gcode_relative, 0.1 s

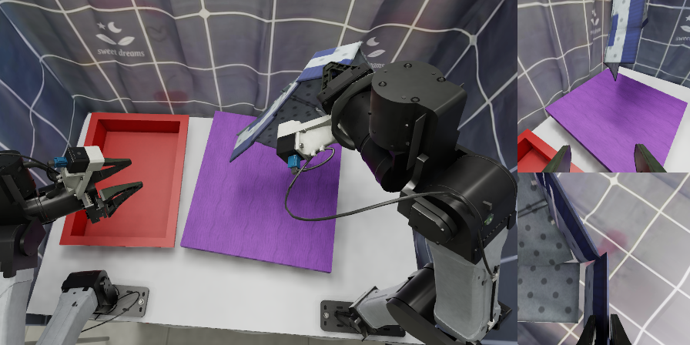R 285 -132 541, 90 31 -32, 8 58 81, 13. L 199 192 332, 54 -80 -24, -83 -56 1, 50. Camera -37 -46 920, 40 1 -91, 7 -100 2

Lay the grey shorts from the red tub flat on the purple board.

T1 G91 G1 X0.0 Y0.0 Z0.0 A0.0 B0.0 C0.0 S0.0
T2 G91 G1 X0.0 Y0.0 Z0.0 A0.0 B0.0 C0.0 S50.0
